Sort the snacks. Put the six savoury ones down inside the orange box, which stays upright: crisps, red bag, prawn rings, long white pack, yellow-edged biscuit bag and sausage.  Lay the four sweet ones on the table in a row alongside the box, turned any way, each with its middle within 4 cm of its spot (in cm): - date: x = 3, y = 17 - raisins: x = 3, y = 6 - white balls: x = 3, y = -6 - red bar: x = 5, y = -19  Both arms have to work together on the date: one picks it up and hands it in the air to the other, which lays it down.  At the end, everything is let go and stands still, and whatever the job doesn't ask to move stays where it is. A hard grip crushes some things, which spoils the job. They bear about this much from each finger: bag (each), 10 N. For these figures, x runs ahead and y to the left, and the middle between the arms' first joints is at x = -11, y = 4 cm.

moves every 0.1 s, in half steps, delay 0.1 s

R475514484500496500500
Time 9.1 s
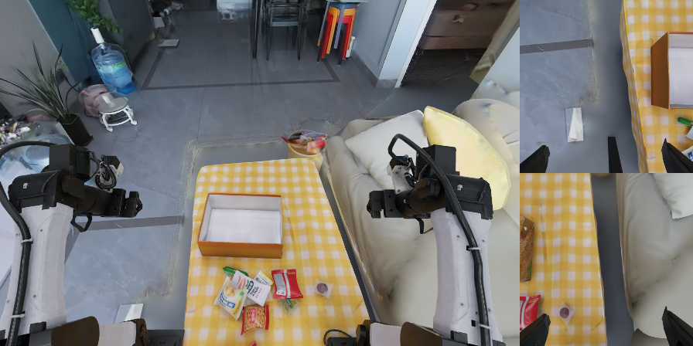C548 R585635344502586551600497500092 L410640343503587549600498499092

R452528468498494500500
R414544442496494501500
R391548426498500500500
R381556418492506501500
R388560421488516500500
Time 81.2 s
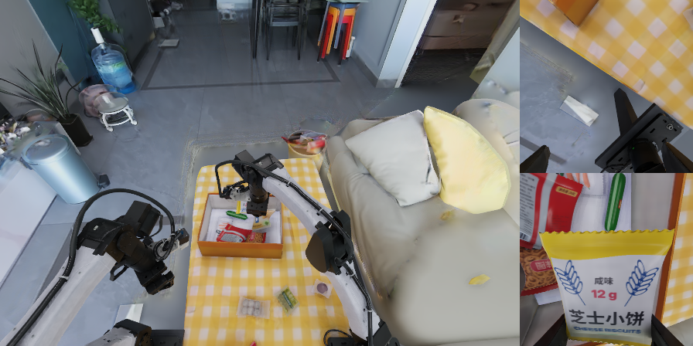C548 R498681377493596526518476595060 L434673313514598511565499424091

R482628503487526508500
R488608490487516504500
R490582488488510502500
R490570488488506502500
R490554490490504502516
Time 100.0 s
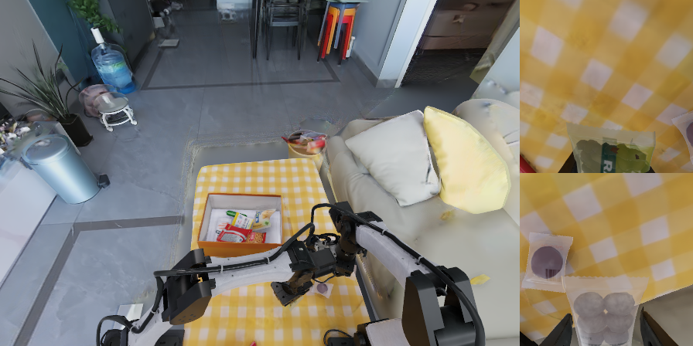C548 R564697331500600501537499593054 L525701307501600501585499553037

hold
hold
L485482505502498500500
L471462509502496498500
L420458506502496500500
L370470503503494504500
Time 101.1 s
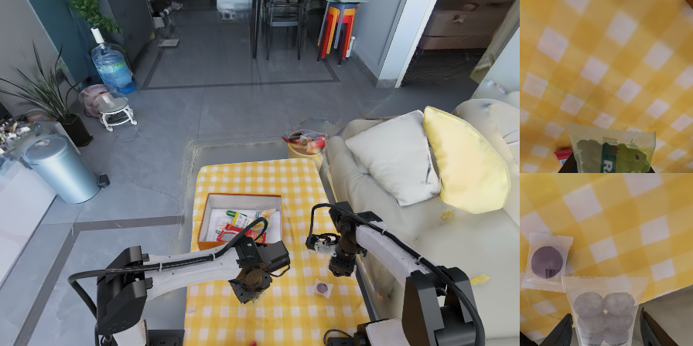C548 R564697331500600501537499593054 L496701309503600503583495556037

L464604494492510514500
L480582491492508510500
L482566491494506509500
L484546493493504507519
L486534492495502507519
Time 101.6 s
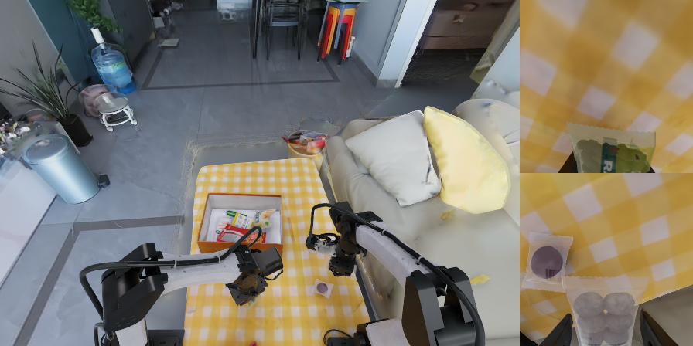C548 R564697331500600501537499593054 L495710309504600504585495553045

L484534493493502507510
L484534493493500507500
L484534491494500509500
L484534491494500509500
L484534491494500509500
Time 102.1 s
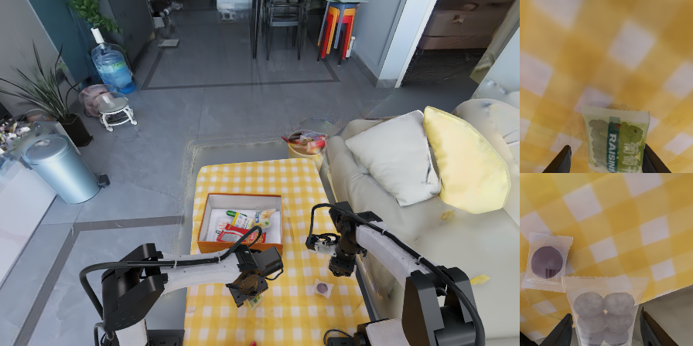C548 R564697331500600501537499593054 L495710310504600504585494552055

L484534491494500509500
L484530493493500507500
L487522494495500505500
L493510497
L498504498
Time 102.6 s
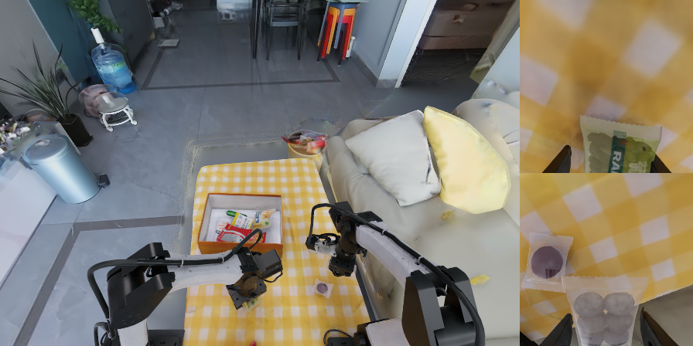C548 R564697331500600501537499593054 L493714309501600502585499553055

hold
hold
L506478501502502498500
L513452504505502493500
R476496490502496500500 L512422500507506493500
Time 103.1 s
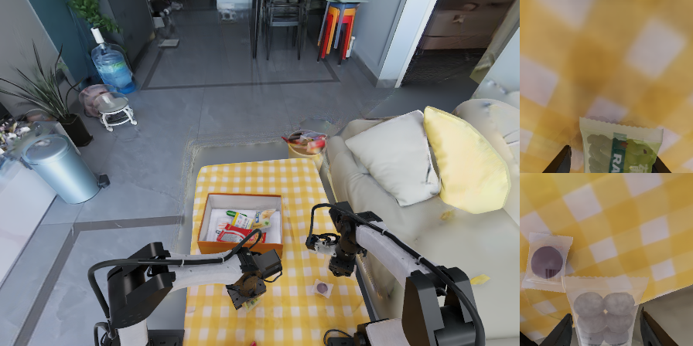C548 R564697331500600501537499593054 L492714308499600500585500552055

R454492482502492500500 L514392498510508490500
R410488461502486502500 L487376494519526491500
R381482448502484502500 L453376490526544495500
R365480437502484502500 L424398497531566501500
R364478431500488500500 L406426509533580504500
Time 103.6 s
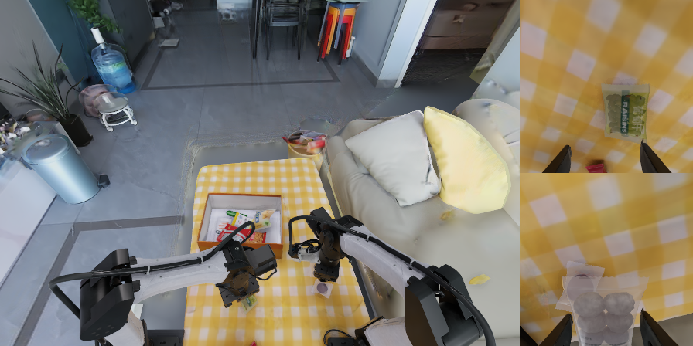C548 R545697323500600501521499598054 L485696305501600506592497538055

R370496434500490500500 L395450513534590506500
R380520434497492496500 L392458511534594506500
R413554447497496496500 L397456513531588504500
R433572467500500500500 L404452511529582505500
R469570483 L431454511523560506500
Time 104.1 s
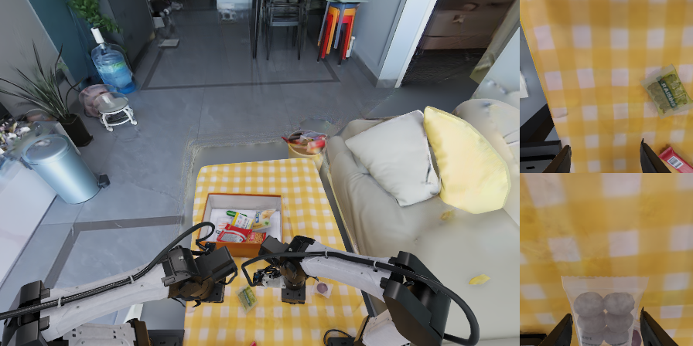C548 R524702312501600500509500600054 L465689305508598519599494491055

R497566484497506496500 L455456510517542505500
R499542492500506498500 L479474508511526506500
R493526495500504502500 L491484504507516505500
R489508498502502502514 L497486505506510501500
R491498497502500502513 L497486505506504501500
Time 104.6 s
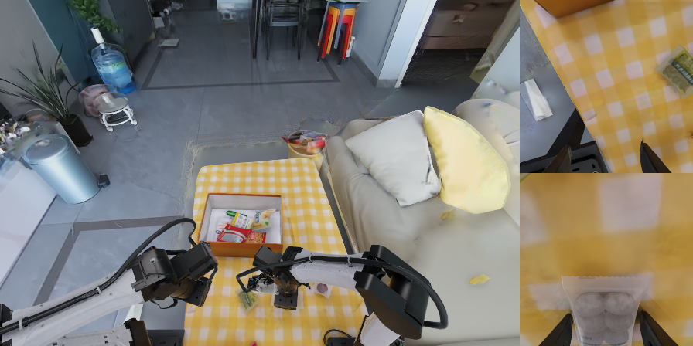C548 R521712311500600501512499599060 L458685305509597522595498469055

R493498497500500502507 L497486505506502501500
R493498497 L497486505506500499500
R493498497 L497486505506500499500
R493498497 L497486505506500499500
R493498497 L499486504506500499500
R493498497 L501486506506500499500
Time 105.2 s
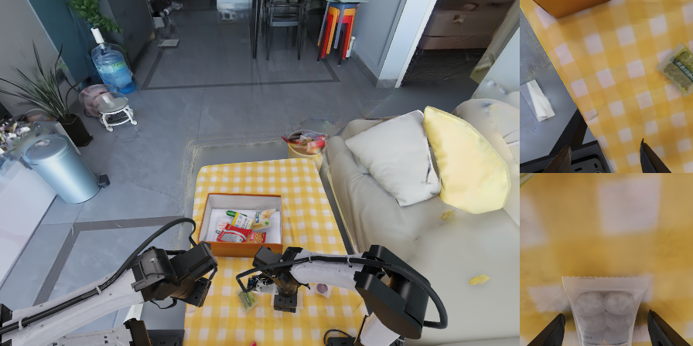C548 R521712311500600501512499599066 L457685305509597522595499468055

R494498499 L503486506
R496498499 L503488506
R496498501 L502492502
R496498501
R496498501
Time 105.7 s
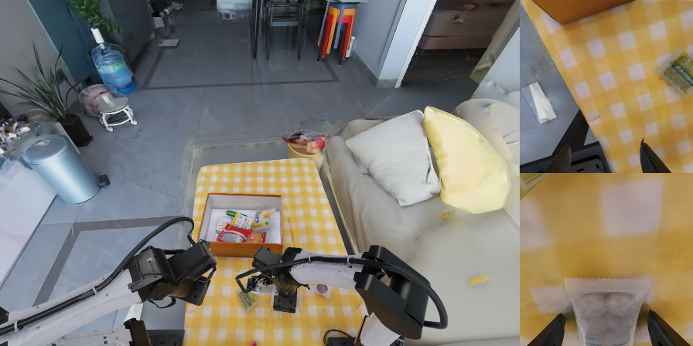C548 R521712311500600501512499599066 L457683306509596525595499468055

R496498501
R496498501
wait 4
R491474508503502504500
R484450513505502507500
R493418516505504507500
R505396515505508507500
R541386527504520499496
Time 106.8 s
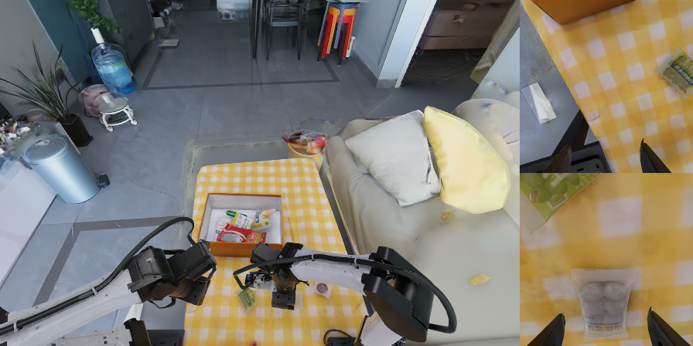C548 R520703311499600502513498599066 L457683306509596525595499468055

R574386537503532493500
R617428540497546482500
R641466539495552474500
R634512531493544473500
R613540520494534477500
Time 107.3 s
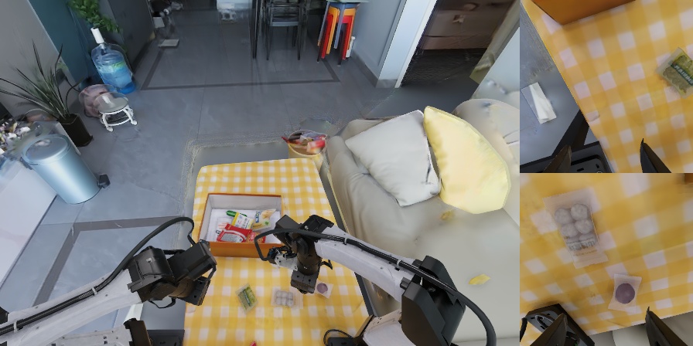C548 R540689319509599495542501591063 L457683306509596525595499468055

R574546507497516484500
R541540503500504490500
R522524498501496494500
R523516494499496492500
R523512492497496492500
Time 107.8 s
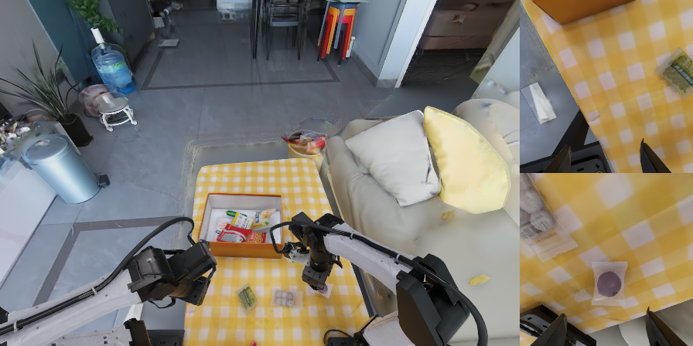C548 R546695320512599494549500587063 L457683306509596525595499468055

R521510494499498492500
R521510494499498492500
R521510494499498492500
R518506497499498494500
R512502498
